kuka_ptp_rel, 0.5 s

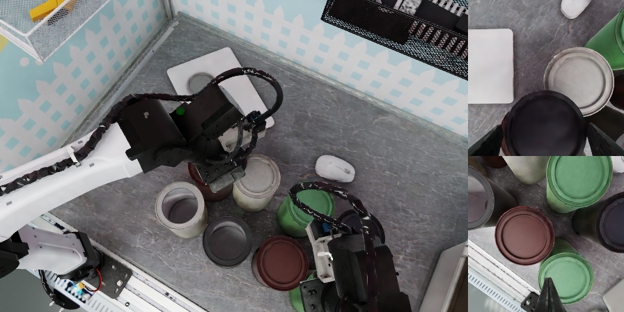R joints 41 76 81 -78 0 0, 203 -129 221, 23 20 -95, 65 -76 0, 0. L joints -29 89 84 -58 2 5, 327 118 192, 36 -24 -90, -57 -82 -1, 87. Camera 135 5 762, 33 17 -93, 48 -88 2

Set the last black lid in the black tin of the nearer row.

R: PTP_REL {A1 -0.13, A2 -0.18, A3 -0.29, A4 0.20, A5 -0.17, A6 0.03}
L: PTP_REL {A1 -18.79, A2 -7.03, A3 -6.84, A4 -1.70, A5 -2.47, A6 -4.62}
L: GRIP(84.2)
